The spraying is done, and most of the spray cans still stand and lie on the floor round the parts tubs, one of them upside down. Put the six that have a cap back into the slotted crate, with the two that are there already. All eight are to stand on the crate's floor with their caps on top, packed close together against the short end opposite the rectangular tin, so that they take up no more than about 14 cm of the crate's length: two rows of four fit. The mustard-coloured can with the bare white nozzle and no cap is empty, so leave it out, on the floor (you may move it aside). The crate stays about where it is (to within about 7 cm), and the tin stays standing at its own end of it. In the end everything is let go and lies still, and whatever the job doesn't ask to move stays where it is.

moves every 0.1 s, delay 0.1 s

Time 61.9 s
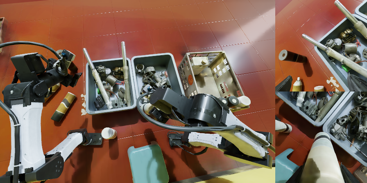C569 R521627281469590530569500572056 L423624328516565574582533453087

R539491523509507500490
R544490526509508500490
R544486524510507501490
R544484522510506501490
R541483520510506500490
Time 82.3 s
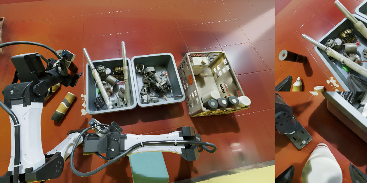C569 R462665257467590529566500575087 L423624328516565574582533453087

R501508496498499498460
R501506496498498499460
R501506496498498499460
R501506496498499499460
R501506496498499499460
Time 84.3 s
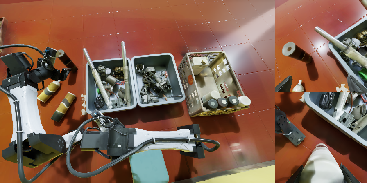C569 R471644262471590533574499567057 L400636341520561577589521460087

R538452523503515512490 L472516520503502493500
R542456525504516511490 L472518520503502492500
R543460525504517510490 L473516519503503492500
R542463524504517510490 L473515519503503492500
R532470518504513510490 L482507516504503495500
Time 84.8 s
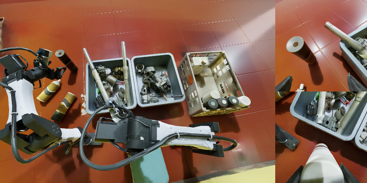C569 R485633271472588540585503552057 L387647348524559577592511463087

R533472518504513510490 L482505516505502495500
R537472520505514509490 L479506518505502495500
R542470524505516510490 L472513521504501493500
R535473519505512509490 L480511516503501493500
R536474518505512509490 L485513515503501493500
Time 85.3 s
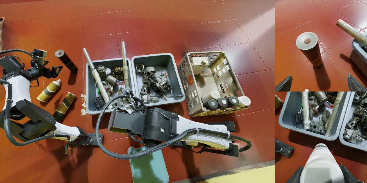C569 R495628278474585545592506540057 L378653353527555579593507464087

R538477519505513508490 L487514517503501493500
R544477523505516508490 L485521520502501492500
R536478517505513508490 L489518515500500493500
R537479517506513508490 L497509514501501495500
R539481518506514507490 L502498517503501498500
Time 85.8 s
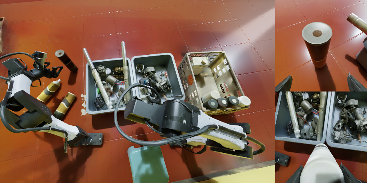C569 R507624286478583551596510525057 L372662358530553579594500465087

R545481522506516507490 L505496520503501500500
R535482516506512506490 L506499516
R537482515506512506490 L505501512
R539484516506513505490 L501500509
R546484520506515505490 L500500508
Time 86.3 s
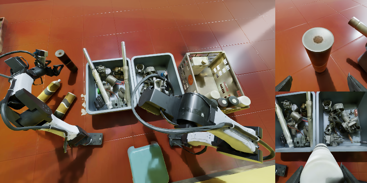C569 R519621293484581556599513510057 L373661362530551580594501465087

R536484513506511505490 L500499507
R537484512506512505490 L500499507
R539485512505513505490 L500499507
R545486515505515505490 L500499507
R546482513506515505490 L500499507
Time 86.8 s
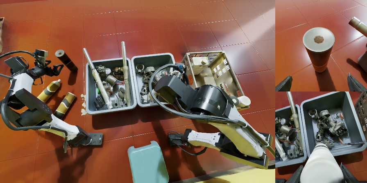C569 R533619301493579560598516491057 L373661362530551580594501465087

R545479512507514506490 L500499507
R543477511507514506490 L501500506
R544477510507514505490 L501501504
R543477510507514505490
R540477507507513505490
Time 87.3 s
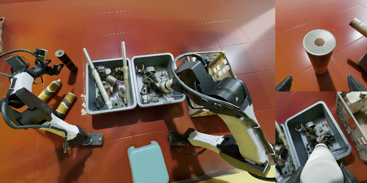C569 R553616310508578563592519465057 L373661363530551580593501465087

R539478507507514505490
R539479509507514504490
R535481509506513504490
R535482509506513503490
R535483510505513503490
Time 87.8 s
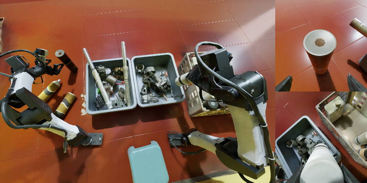C569 R568613315520577561582521447057 L373661363530551581594501465087

R533484509505512503490
R534485509505513503490
R535486509505515503490
R531486508506513503490
R532488508505514503490
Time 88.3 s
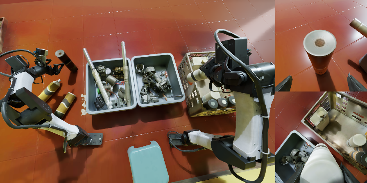C569 R584613320532577554568522430057 L373661364530551581593501465087

R534490508505515503490
R530490508505514503490
R530494508505515502490
R532496509505517502490
R529495507506515502490
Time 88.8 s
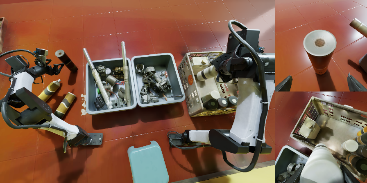C569 R598615324541580544551520416057 L373661364530551581593501465087

R531498508506517502490
R532501508505518502490
R528499507505516502490
R529503508505517501490
R531505508505518501490
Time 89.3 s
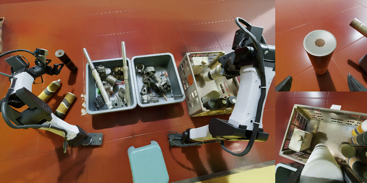C569 R612622328546583530529518406057 L373661364530551581593501465087

R528502506505517500490
R529507506504518500490
R530508506504519500490
R528505505505517500490
R528508504504518500490
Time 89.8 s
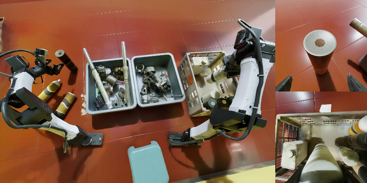C569 R623632331547587516507514401057 L373661364530551581593501465087

R528511504503519500490
R525508503503517499490
R525512500502518500490
R525514498501519500490
R523510497502517499490
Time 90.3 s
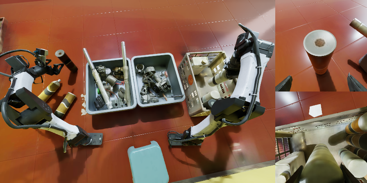C569 R632642332545589503488510401057 L373661364530551581593501465087

R518512494500516499490
R513511491499514499490
R511511489499513499490
R510511489498512499490
R507506491498508499490
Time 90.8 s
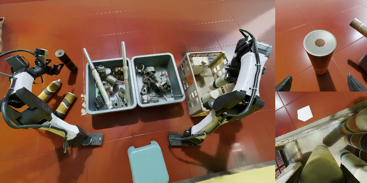C569 R637651330541591492470505405057 L373661364530551581593501465087

R504506491498506499490
R502504490498505498490
R501504489498504498490
R501501490499504498490
R502499491499503498490
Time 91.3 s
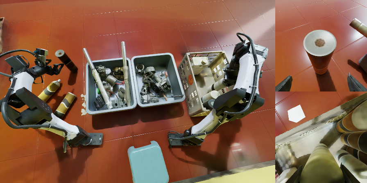C569 R638657327537592485464499407057 L373661364530551581593501465088

R503497492500503497490
R502498492500503497490
R502496493501503497490
R503492495502502496490
R503490497502502496490
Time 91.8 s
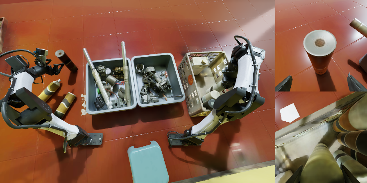C569 R638660325535592481462495407057 L373661364530551581593501465088

R502489497502501496490
R502489497502501496490
R502489497502501496490
R502489497502501496490
R502489497502501496490
R502489497502501496490
R502489497502501497490
R501490498503500497490
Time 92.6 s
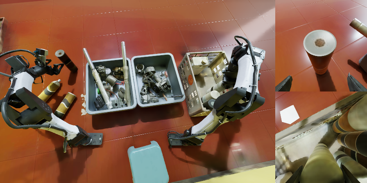C569 R638660325536591481461496408057 L373661364530551581593501465088

R500491498503500498490
R500491498502500498490
R500491498
R500491499
R500491499
R500491499
R501491499
R500491499
R500491499
R500491499
R501491499
R500491499
R500491499
R500491499
R500491499
R498495490501498498490
R497500481499496498490
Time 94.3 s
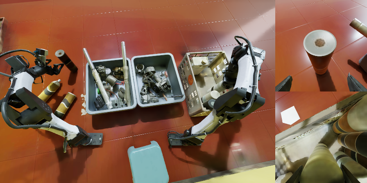C569 R638659324537591481461497408057 L373661364530551581593501465088

R495502475498495499490 L503504508
R496504475498495499490 L506509516
R495507478498496500490 L510515525
R494508479498497500490 L512520529499500498500
R495509484 L510519526
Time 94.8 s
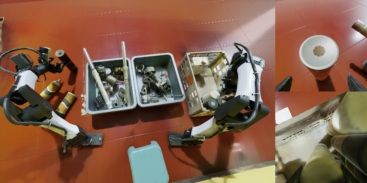C569 R636661315539590482464498407057 L376664370531550581593503463088

R497510488 L508516521498498498500
R499511493 L505512517498498499500
R500512494 L504509517
R500508496 L501506511
R501504497 L500505505
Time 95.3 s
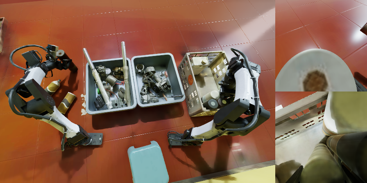C569 R634665311539590482464497407057 L380670379532550580593501463088

R501501498499499500514 L498502501500498499460
R501501498499499500510 L498500500500498500460
R501501498499499500508 L499502499499499499460
R501503499 L499503498499499499460
R500505500 L499503498499499499460
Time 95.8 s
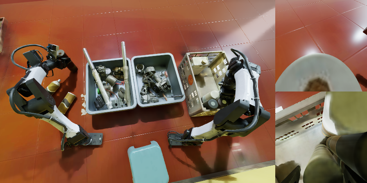C569 R635664311541590482464498407066 L379670380531550581593501463056

R500505500 L500503498499499499460
R496501503499498502500 L500488498500500500490
R493496506499498503500 L501473498502500500490
R491492510499498504500 L502458499504501501490
R492491513501498503500 L502454500506501502490
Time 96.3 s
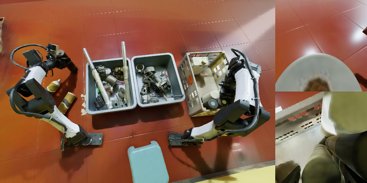C569 R635663310540590482464497407066 L379670379531551580593499464056

R487483516502497504500 L507433497507502501490
R480474517502497506500 L514415491507502498490
R484480518503498506514 L513420492509502499490
R490497518503499505514 L510430496512502502490
R483504516504497509507 L516438491508502499490
